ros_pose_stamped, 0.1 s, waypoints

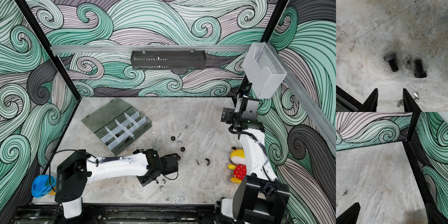R 400 -400 245, 76 -15 -64, -20 -98 0, 92. L 166 24 82, 26 23 -94, 62 -78 -2, 35. Camera -109 -85 866, 64 1 -76, 1 -100 -1
right_pose: {position: {x: 0.4000, y: -0.3996, z: 0.2447}, orientation: {x: 0.900, y: -0.090, z: 0.425, w: 0.041}}
right_gripper: {position: 0.0916}
left_pose: {position: {x: 0.1664, y: 0.0238, z: 0.0815}, orientation: {x: -0.930, y: -0.321, z: -0.162, w: 0.068}}
left_gripper: {position: 0.0351}

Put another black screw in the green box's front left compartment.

right_pose: {position: {x: 0.3994, y: -0.3993, z: 0.2450}, orientation: {x: 0.898, y: -0.089, z: 0.429, w: 0.041}}
left_pose: {position: {x: 0.1746, y: 0.0263, z: 0.0688}, orientation: {x: -0.919, y: -0.335, z: -0.194, w: 0.073}}
left_gripper: {position: 0.0347}
